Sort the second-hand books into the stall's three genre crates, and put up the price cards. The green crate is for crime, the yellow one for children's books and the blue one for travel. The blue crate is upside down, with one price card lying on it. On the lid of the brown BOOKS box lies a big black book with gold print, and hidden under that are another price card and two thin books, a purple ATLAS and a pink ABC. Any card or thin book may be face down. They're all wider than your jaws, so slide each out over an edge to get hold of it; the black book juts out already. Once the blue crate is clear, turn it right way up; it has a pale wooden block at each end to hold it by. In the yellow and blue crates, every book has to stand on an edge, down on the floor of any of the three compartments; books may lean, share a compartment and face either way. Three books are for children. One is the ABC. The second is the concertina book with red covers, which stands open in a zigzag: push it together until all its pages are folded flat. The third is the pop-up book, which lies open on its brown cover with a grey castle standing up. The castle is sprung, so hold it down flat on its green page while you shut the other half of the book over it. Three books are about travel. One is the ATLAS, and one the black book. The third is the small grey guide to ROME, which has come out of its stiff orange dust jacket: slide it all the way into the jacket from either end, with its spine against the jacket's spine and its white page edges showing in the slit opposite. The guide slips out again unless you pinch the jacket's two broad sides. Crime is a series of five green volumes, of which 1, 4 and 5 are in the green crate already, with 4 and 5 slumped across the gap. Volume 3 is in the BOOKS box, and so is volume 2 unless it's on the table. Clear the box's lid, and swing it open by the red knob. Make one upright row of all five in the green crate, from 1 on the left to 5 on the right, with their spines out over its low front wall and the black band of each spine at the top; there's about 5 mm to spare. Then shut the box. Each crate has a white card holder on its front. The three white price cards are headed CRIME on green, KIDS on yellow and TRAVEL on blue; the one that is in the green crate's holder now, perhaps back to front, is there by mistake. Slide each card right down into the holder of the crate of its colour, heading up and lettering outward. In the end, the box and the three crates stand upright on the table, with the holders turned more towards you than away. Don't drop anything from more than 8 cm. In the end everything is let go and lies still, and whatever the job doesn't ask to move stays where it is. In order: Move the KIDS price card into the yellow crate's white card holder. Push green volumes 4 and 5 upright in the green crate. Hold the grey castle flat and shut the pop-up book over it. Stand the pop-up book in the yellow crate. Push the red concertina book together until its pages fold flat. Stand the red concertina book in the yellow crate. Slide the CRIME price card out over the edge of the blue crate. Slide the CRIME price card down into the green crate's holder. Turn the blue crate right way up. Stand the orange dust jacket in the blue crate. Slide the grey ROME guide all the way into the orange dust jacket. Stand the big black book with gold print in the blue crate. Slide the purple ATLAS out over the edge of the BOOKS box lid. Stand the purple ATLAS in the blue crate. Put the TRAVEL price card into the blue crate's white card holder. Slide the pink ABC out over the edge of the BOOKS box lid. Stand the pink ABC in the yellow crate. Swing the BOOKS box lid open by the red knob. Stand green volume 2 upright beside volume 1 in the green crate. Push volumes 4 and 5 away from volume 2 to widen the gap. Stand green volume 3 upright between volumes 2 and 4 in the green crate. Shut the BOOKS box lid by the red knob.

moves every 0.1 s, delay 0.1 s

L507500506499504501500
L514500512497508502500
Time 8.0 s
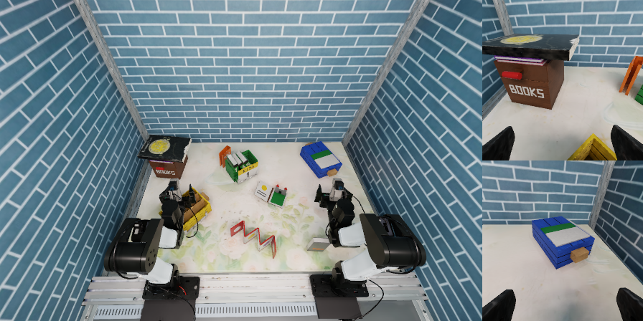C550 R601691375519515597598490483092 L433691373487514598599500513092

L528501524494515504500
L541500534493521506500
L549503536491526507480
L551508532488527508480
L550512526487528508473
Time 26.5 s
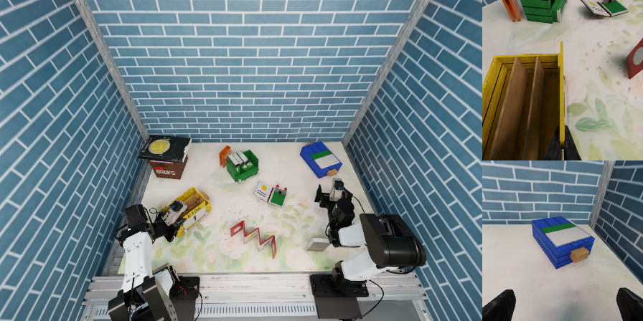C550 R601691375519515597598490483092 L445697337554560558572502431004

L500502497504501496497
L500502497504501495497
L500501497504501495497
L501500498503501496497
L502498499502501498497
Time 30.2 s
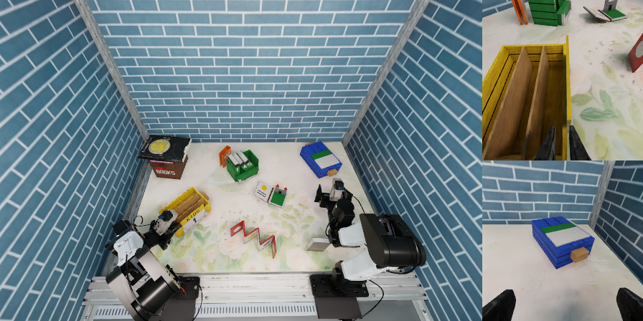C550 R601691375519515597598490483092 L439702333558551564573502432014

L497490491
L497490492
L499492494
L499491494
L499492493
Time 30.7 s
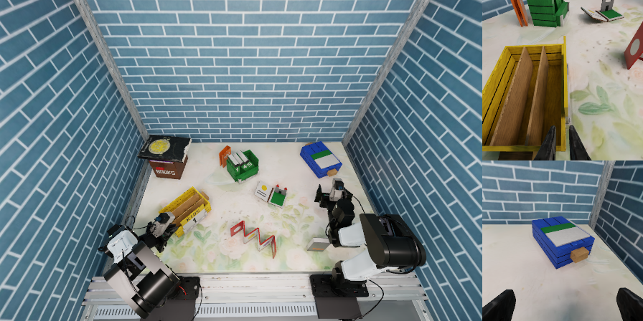C550 R601691375519515597598490483092 L437700331558550564572503431014

L497491493
L499493494
L501494496498502499500
L503496496497502499500
L502496497497501499500
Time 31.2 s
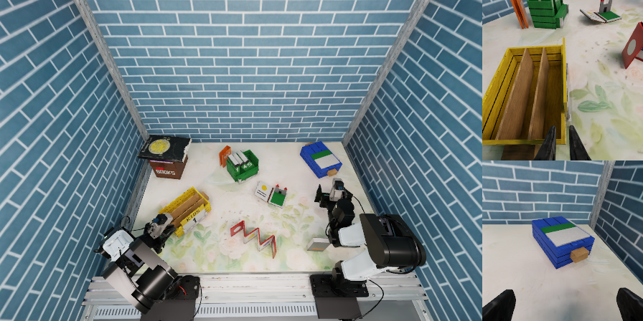C550 R601691375519515597598490483092 L436698329559550564572504431014

L501496498497501499500
L501497498497501499500
L501498498
L501500498
L501501498
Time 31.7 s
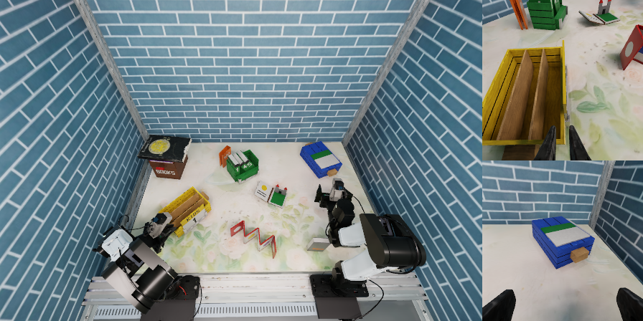C550 R601691375519515597598490483092 L436697329559550563572503430014

hold
hold
hold
hold
hold
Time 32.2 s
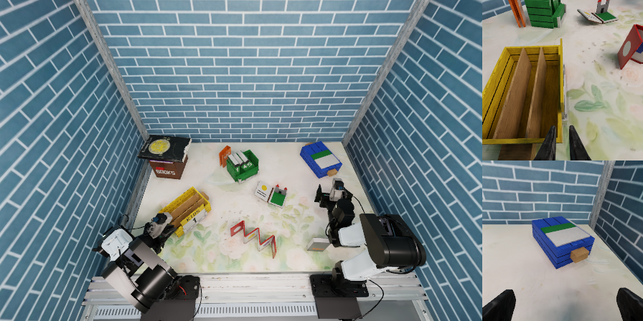C550 R601691375519515597598490483092 L436698329560551562572501430014

R493499506500497500500
R485497512500495501500
R470496523499490502500
R455496533498486502500
R445500534495483503485
R443507530493483503485
R443512524492484503475
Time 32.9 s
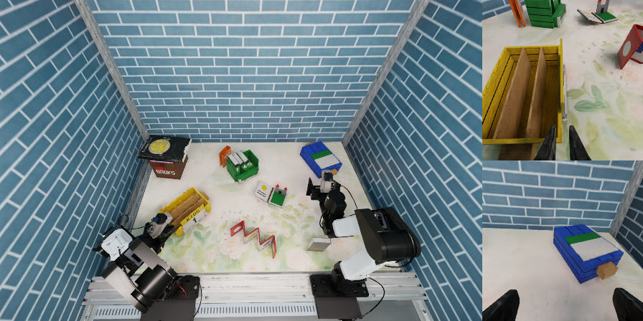C550 R588688385505515599600491497082 L436698329560551562571501430014

R444516521491485502482
R444516518492486502474
R444513517493486502483
R443512514494487503474
R443511513494487502482
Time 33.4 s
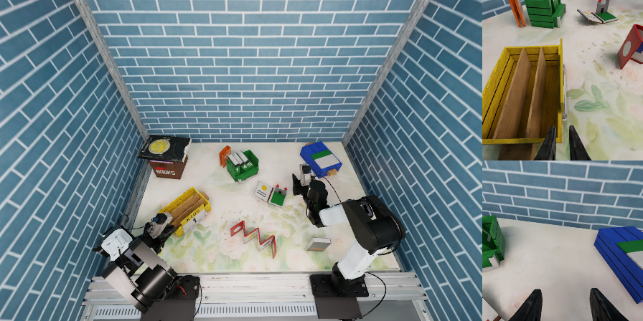C550 R565692393485522596598493517040 L436698329560551562571501430014

R443511511494488502474
R443511510494488502483
R441512509494488502482
R439514507494488502490
R432516505494487501500
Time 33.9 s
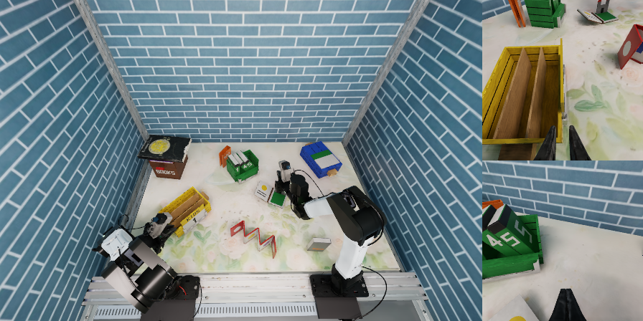C550 R542695397469527591594496533000 L436698329560551562571501430014

R426519502493487501500
R428520500493487501500
R433521498493489501500
R452520499493492500500
R465517501494494500500
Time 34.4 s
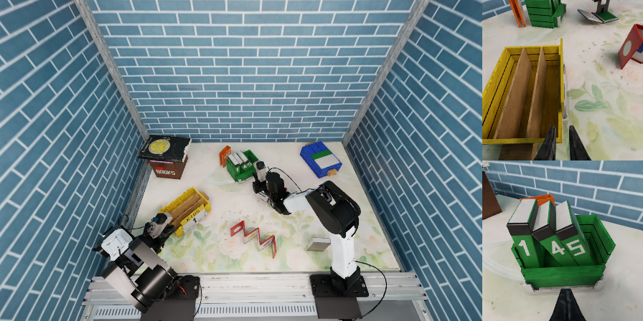C550 R514700398453531583587499549000 L436698329560551562571502430014

R482512501496497500500
R491509501497499500500
R494507499
R494505499
R494505499
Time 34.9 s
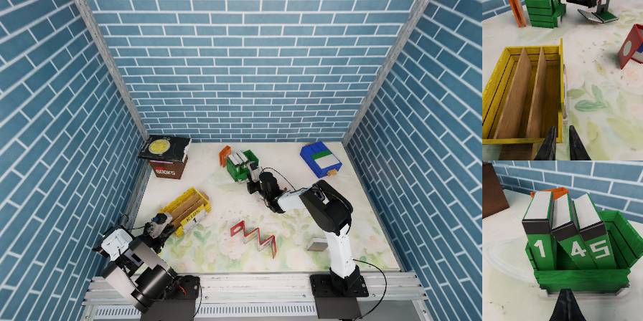C550 R509703398451534581585500552000 L436698329560551562571502430014

R494504500
R495504500
R497502500
hold
hold
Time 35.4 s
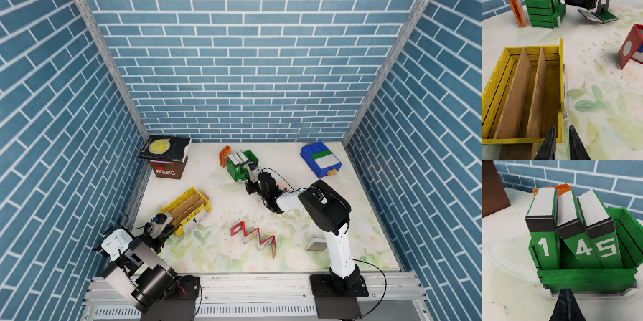C550 R508704398451535580585501552000 L436698329560551562571502430014

hold
hold
R496502507
R492505514
R488509522
R488512525
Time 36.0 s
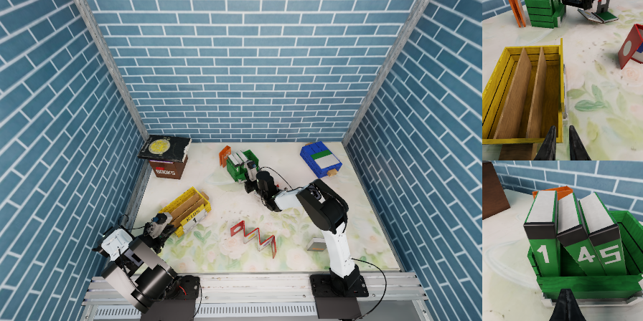C550 R505704401450534580585501552000 L436698329560551562571502430014

R491512522
R493511518
R494509515
R495508515
R499507512500501500500
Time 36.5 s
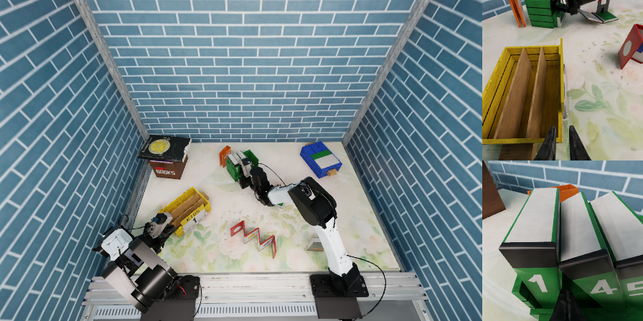C550 R500708409450534580585501552000 L436698329560551562571502430014

R503505509500503500500
R506504507499504500500
R508501508500505500500
R508501508500506500500
R507501507500507500500
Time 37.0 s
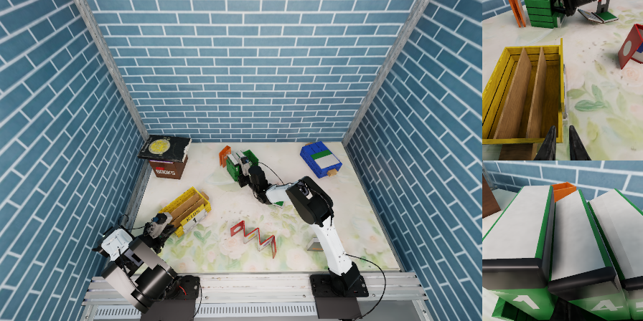C550 R499709411451534581586502551000 L436698329560551562571502430014

R508501508500508500500
R509500509500509500500
R510500509501509499500
R510500509501509499500
R510501509501509499500
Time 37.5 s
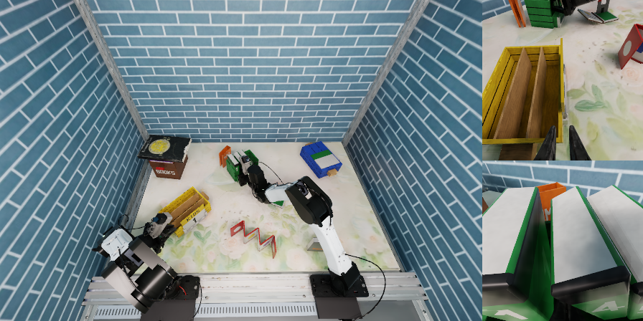C550 R500709413456534583589502546000 L436698329560551562571502430014

R511500510501509500500
R512500511500510500500
R512500511500510500500
R513500512500510499500
R514501512500509499500
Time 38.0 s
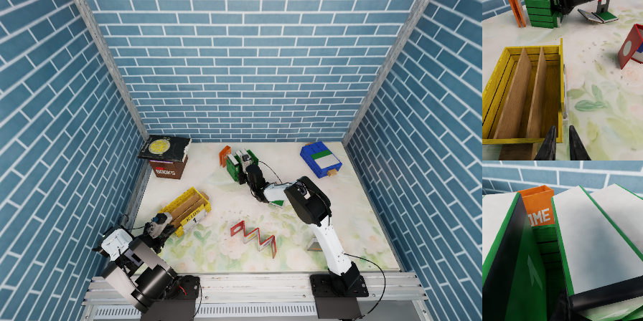C550 R502709416463534586592503539000 L436698329560551562571502430014

R517502514500509499500
R519503516500509499500
R518503514500508499500
R519503513500507499500
R518503511500506499500
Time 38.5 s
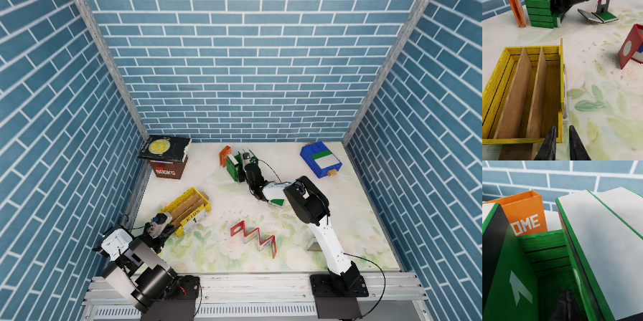C550 R503709419468534588594502534000 L436698329560551562571502430014

R514503508500504499500
R505503500500503499500
R498503492
R501499482
R507496474
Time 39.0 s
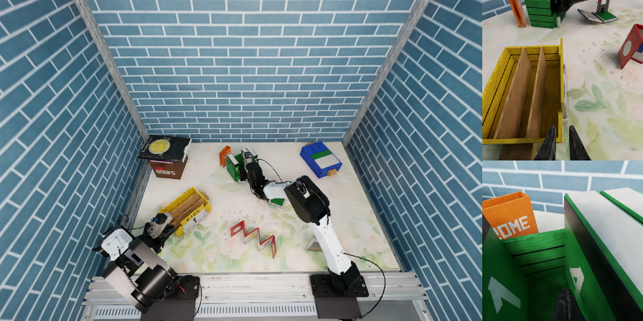C550 R505709420470534589595502531000 L436698329560551562571502430014

R508494477
R510482480
R510480483
R512478482502502501500
R510477484503502501500
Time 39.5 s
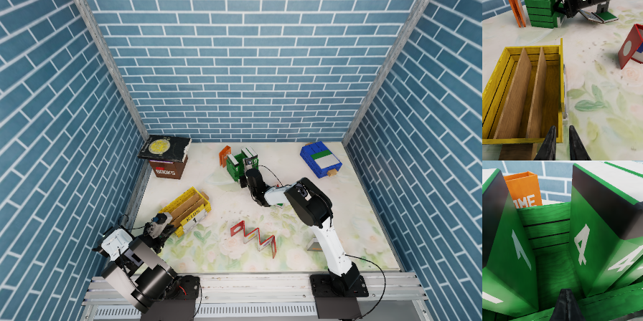C550 R506712411471537588595501531000 L436698329560551562571502430014

R507476489504502502500
R507475492504502503500
R507475493504502503500
R507476492504502503500
R507475492505502503500
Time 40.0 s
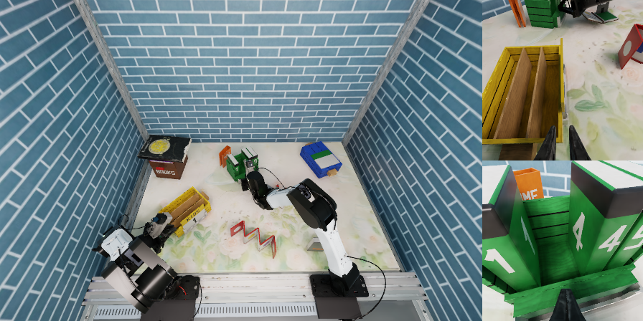C550 R508711406471539588595501531000 L436698329560551562571502430014

R506475492505502503500
R506477493505502502500
R505477496505502502500
R505478498504503502500
R505479499504503502500
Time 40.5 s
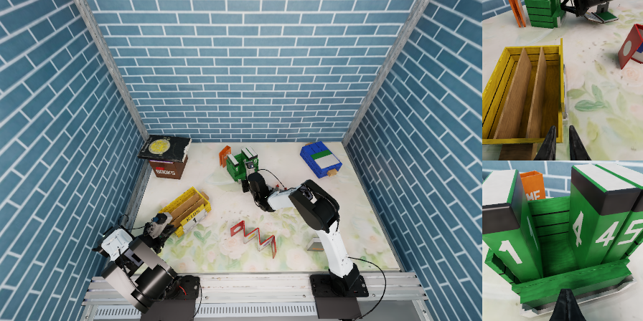C550 R508709404471538588595501531000 L436698329560551562571502430014

R505480499504502502500
R505480500504502502500
R505480500504502502500
R504482500504502502500
R503487501503501502500
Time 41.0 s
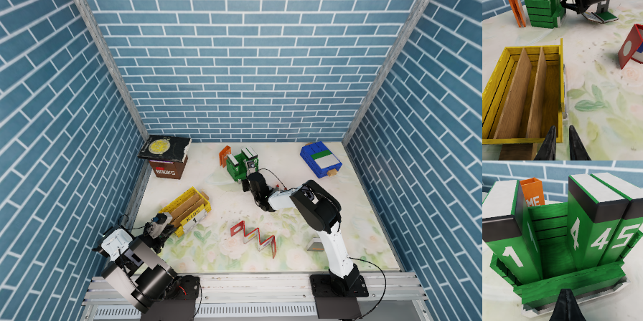C550 R509706403472536589595501530000 L436698329560551562571502430014

R502496500
R501503500
R501504500
R501504500
R501503500
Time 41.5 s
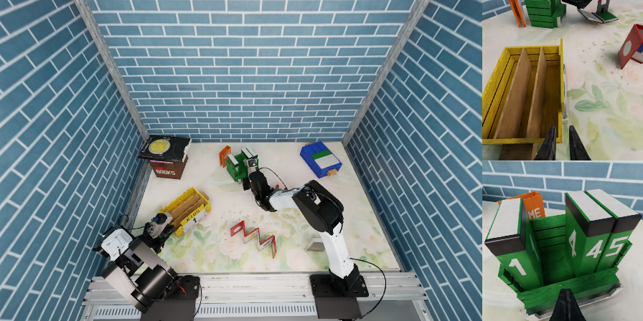C550 R509703403472534590596502530000 L436698329560551562571502430014

R501503500
R501503500
R500503500
R500503500
R500503500
R500502500
R500502500
R500502500
R499502500
R499502500
R499502500
R506501504495498499500 L495497506502502504500
R513499508491495498500 L491494513505504507500
R522500509484492497500 L486491523507507511500
R532495511479491498500 L485490529509509513500
R532489509478490500500 L489491533509511512500
R528490504477489502500 L493492535509512511500
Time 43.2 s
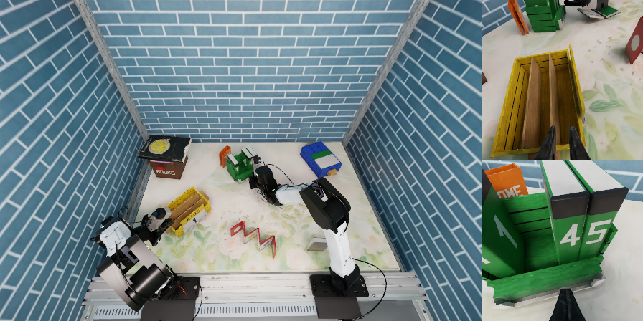C550 R518707407469549582594504533000 L433694336560552561564514425014

R526496496476489503500 L503495536508514509500
R527503491474489504500 L509496536507515508500
R529504487474491505500 L521498539507518507495
R531499486475492507500 L528499543507520507495
R534495482474493510500 L541502547509523507500
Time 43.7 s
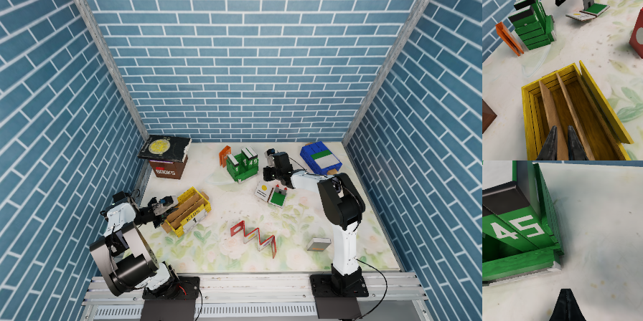C550 R533709409463568563592518535000 L438692350569552550542528413010

R536491478472494513500 L549504551510524507500
R538488474472496516500 L556505551512524508500
R538486471472498517500 L558505551513522508500
R535487465471499519500 L560506548515519509492
R533486462470501520500 L562508546516517508492
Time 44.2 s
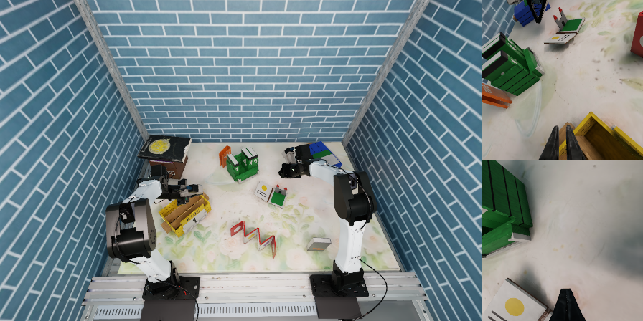C550 R550710406454578542589539525000 L460693366580552529508539408009

R529487457468503522500 L565514540515515508500
R527490452466505524500 L566518537514514507500
R515497454469504522500 L566527530512512507500
R503502458472503519500 L565533524511510507500
R493503469480501514500 L559538517509508507500
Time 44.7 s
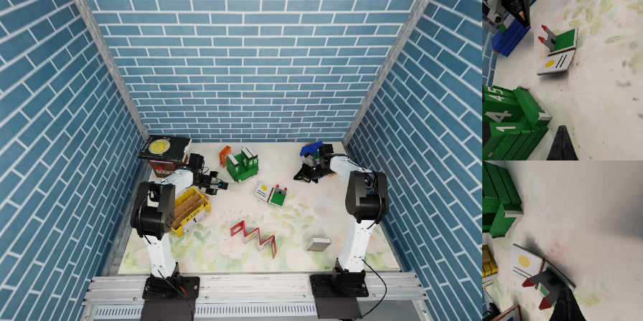C550 R568707394438576521577564497000 L492700378583555512477552418000

R489501478486499510500 L553538513508506506500
R490499485490499507500 L538529513507502505500
R492500487492499506500 L527521514507499504500
R493500489493499505500 L514510515506497502500
R493500490493499505500 L506504516505496501500
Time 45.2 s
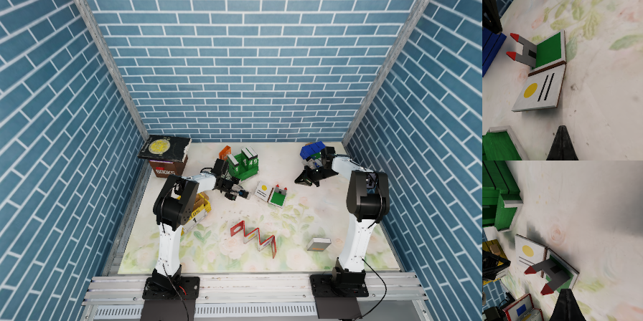C550 R567707391434573515573568491000 L511712377581559504464554424000

R495500492494500504500 L501502514504496501500
R496500495496500503500 L500503512503496501500
R498498498 L500504510503497501500
R499497500 L500504510503497501500
R500498501 L499504508502497501500
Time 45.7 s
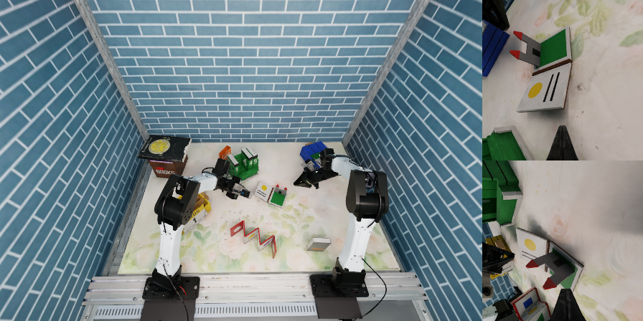C550 R566708388430571510570570487000 L512712379581559507465556425000

R500498502 L499502506
R500499502 L500500503
hold
hold
hold
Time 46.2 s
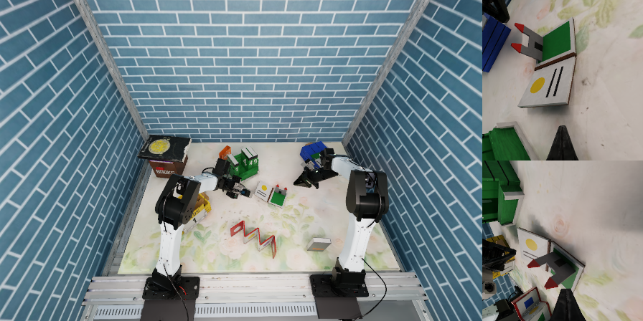C550 R566707388430571510570570487000 L512713381580559509466557425000

hold
R493504501501499500500 L504505499
R485508500501498500500 L509509499
R479515499 L514512500
R476522497 L518512501
R480526495 L522510501
R484525495 L523507503
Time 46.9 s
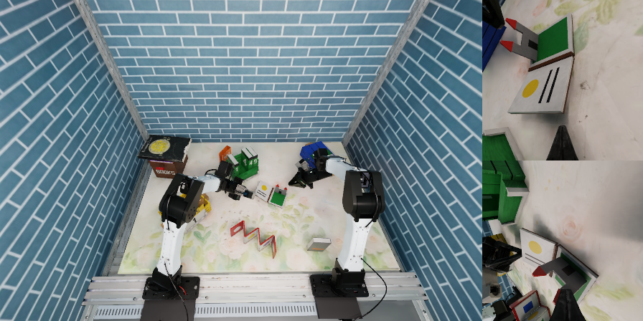C550 R558710388430571509570571490000 L515717381580560509466556424000

R489517491 L521506504
R493509487 L519506504
R495505483 L513503503
R495497483 L509500502
R495493485504501498500 L505498501
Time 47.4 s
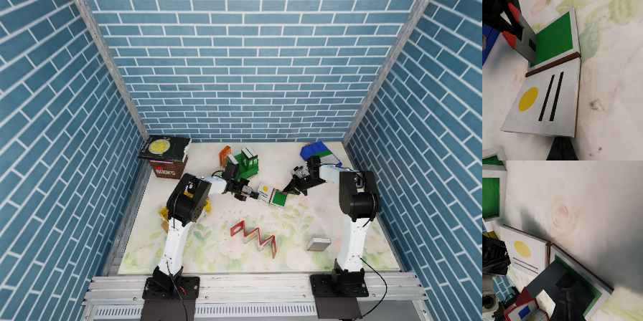C550 R554717382429571506569571486000 L521721382579560509467556424000

R495495486505501498500 L504498500
R496502487504501498500 L504498500
R497509488503501498500 L504498499
R499512492503501498500 L504491499
R501512496504501498500 L504484500
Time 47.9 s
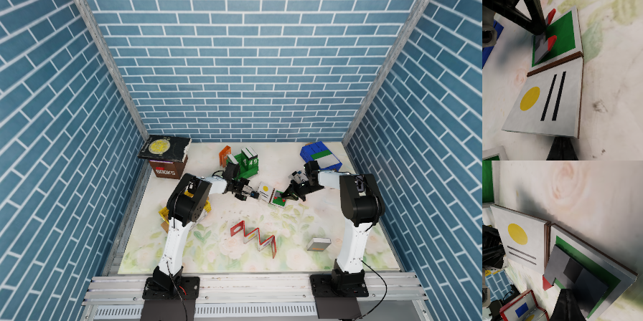C550 R551718376429570506569571486000 L522720383579560510467556424000

R502507500504501497500 L507478499
R503503501504501497500 L510473496
R504503500503501497500 L513470493
R504503498502501497500 L516465492
R504503497501501497500 L518462492
